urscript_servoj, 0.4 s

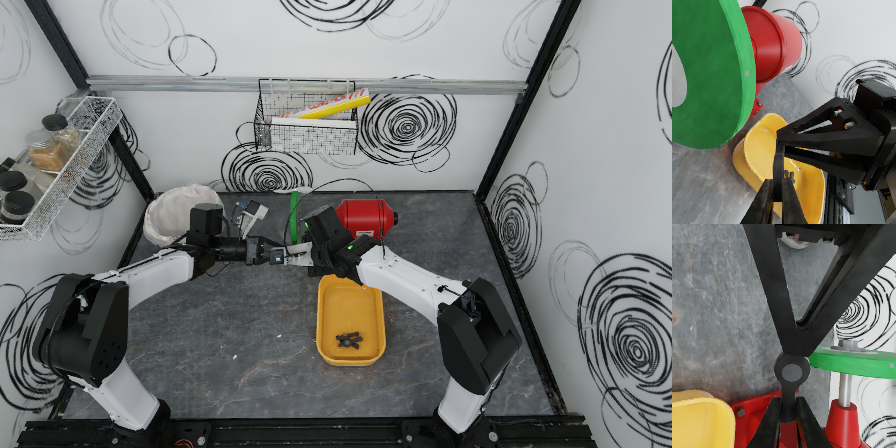R joints 40 98 75 -21 1 -64, 370 5 188, 56 44 -70, 75 6 65, 12. L joints -14 98 60 2 59 -15, 366 62 197, 19 -94 -29, -62 -34 71, 8. Camera -133 -55 883, 64 -1 -76, -1 -100 1
servoj([0.6901, 1.7107, 1.3157, -0.3683, 0.0217, -1.1108]) # right
rq_move(220) # right
servoj([-0.2465, 1.7176, 1.0435, 0.0436, 1.0372, -0.2663]) # left
rq_move(233) # left

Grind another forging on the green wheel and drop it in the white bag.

servoj([0.6464, 1.8459, 1.3800, -0.4063, -0.0716, -1.0656]) # right
rq_move(255) # right
servoj([-0.2307, 1.8540, 1.0490, 0.1019, 1.0606, -0.3429]) # left
rq_move(255) # left
